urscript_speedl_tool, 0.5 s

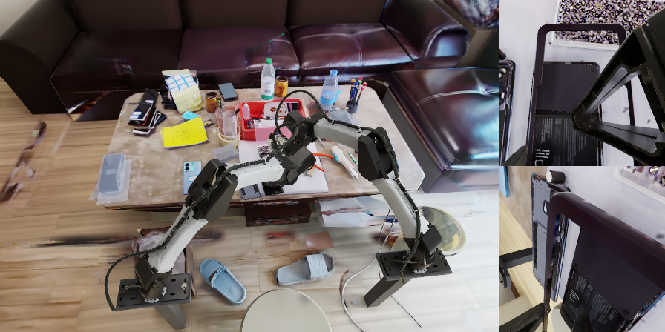R 95 843 703, -66 69 -31, 59 72 36, 0. L 98 834 673, -13 74 66, 98 -2 21, 74. Camera 901, 0 76 65, 100 0 0

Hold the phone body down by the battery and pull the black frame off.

speedl(in_tool([-0.041, 0.021, -0.083, 0.05, 0.08, 0.03]), a=5) # right
rq_move(146) # right
speedl(in_tool([0.015, -0.005, -0.012, -0.04, 0.01, -0.02]), a=5) # left
rq_move(165) # left
